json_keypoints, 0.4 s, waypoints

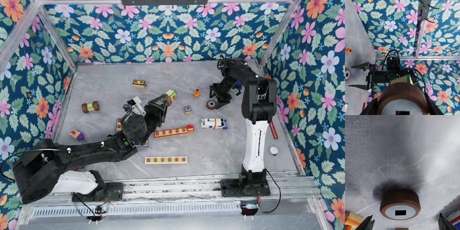R 427 -235 43, -9 25 -96, -97 -25 3, 74. L 285 23 260, 87 -50 0, -1 -2 100, 52. Camera -148 10 877, 51 -2 -86, -3 -100 1
{"right": {"points": [438.3, -265.9, 158.5, 472.8, -223.7, 41.8, 382.1, -247.0, 44.1]}, "left": {"points": [181.2, 82.9, 259.3, 284.6, 22.0, 295.4, 285.6, 23.4, 223.8]}}

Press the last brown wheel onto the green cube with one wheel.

{"right": {"points": [439.0, -255.8, 140.3, 473.7, -211.0, 24.7, 383.9, -236.2, 25.6]}, "left": {"points": [181.4, 83.0, 259.5, 285.0, 22.4, 275.1, 285.4, 22.9, 244.5]}}
